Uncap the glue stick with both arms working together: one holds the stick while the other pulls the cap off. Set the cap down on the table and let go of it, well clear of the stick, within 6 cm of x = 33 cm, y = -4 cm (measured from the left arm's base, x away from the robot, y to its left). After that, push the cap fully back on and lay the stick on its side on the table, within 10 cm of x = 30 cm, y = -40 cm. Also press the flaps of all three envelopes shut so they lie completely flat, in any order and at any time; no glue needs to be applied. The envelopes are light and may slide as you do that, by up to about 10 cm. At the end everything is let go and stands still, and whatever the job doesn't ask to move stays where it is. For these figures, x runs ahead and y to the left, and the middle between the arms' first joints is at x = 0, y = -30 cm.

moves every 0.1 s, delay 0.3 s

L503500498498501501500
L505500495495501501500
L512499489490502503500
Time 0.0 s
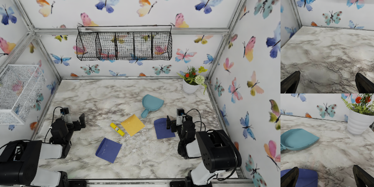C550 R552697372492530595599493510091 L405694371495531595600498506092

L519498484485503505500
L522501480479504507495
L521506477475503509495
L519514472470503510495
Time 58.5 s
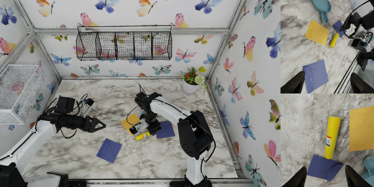C550 R513700349503600495451505587064 L451675344575562522563442448076

R499478501505501503511
R500478500505501503506
R499479501505501504500
R498482502505501503500
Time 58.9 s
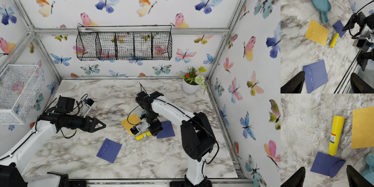C550 R514696347503600495451506587069 L451675344575562522563442448076

R497485503504501503500
R497487504504501503500
R496487505504501503500
R496487505505501504500
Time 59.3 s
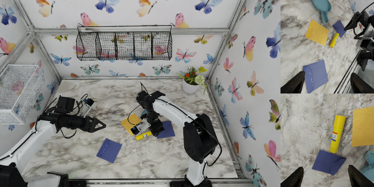C550 R515694346503600495450506587075 L451675344575562522563442448076

R496488505504501503500
R497491504503501503500
R498496503
hold
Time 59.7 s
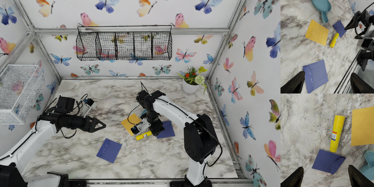C550 R515692346502600497450504587075 L451675344575562522563442448076

hold
hold
hold
hold
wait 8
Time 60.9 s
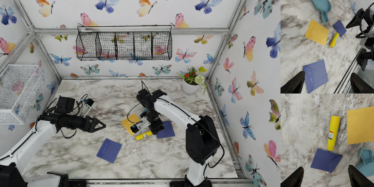C550 R514691347500600499451501587075 L451675344575562522563442448076

done
